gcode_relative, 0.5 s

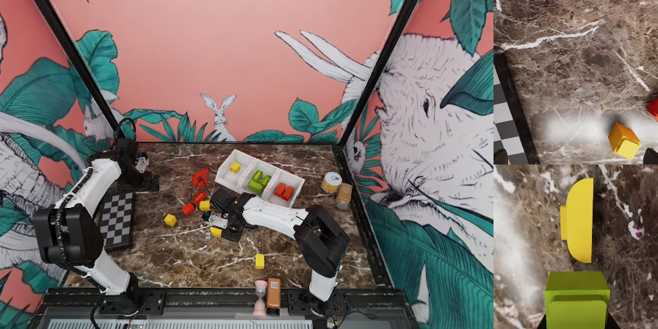R 217 -10 73, 8 18 -98, 96 -28 3, 30. L 358 324 152, 22 1 -98, 3 -100 0, 91. Camera -118 -61 887, 63 -1 -77, 0 -100 1

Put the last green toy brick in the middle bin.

T1 G91 G1 X49.0 Y-19.5 Z23.7 A-0.1 B-0.6 C-3.3 S0.0
